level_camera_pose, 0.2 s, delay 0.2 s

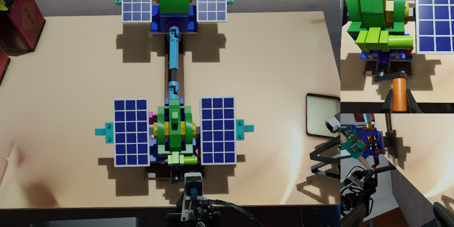R 330 755 217, -93 37 -1, 37 93 -6, 94. L 38 737 143, -2 53 85, 100 -1 3, 18. Camera 856, -1 91 41, 100 1 0
R583689304407537499537593494094 L510684286498553585600499503018

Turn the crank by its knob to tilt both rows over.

R582689304407536499536593493094 L499680286498550587600501502000
